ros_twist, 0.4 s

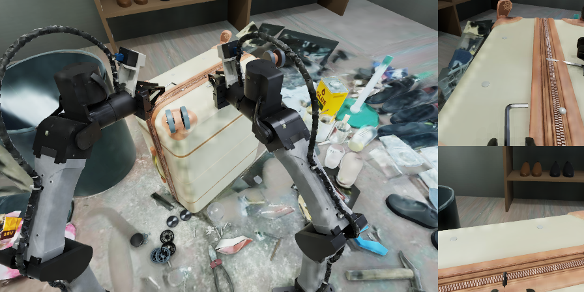R 456 -58 528, 87 49 -8, 49 -87 -1, 19. L 426 89 518, 76 -62 -21, -63 -77 1, 20. Camera -57 -33 872, 63 -4 -78, -7 -100 0

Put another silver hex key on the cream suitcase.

right_twist: {linear: {x: -0.131, y: -0.073, z: 0.017}, angular: {x: -0.01, y: 0.02, z: -0.02}}
right_gripper: {position: 0.020}
left_twist: {linear: {x: -0.119, y: 0.093, z: 0.025}, angular: {x: -0.02, y: 0.00, z: -0.01}}
left_gripper: {position: 0.021}
